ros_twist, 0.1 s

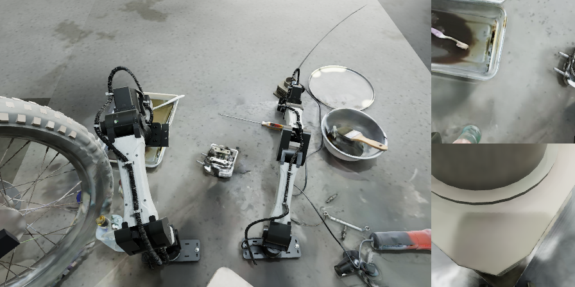R 675 -362 13, 74 -20 -64, -27 -96 -1, 27. L 276 216 315, 48 -1 -88, -3 -100 0, 94. Camera -190 20 968, 56 -1 -83, -3 -100 -1

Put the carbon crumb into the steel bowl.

right_twist: {linear: {x: 0.000, y: 0.000, z: 0.000}, angular: {x: 0.00, y: 0.00, z: 0.00}}
right_gripper: {position: 0.026}
left_twist: {linear: {x: 0.000, y: 0.000, z: 0.000}, angular: {x: 0.00, y: 0.00, z: 0.00}}
left_gripper: {position: 0.094}
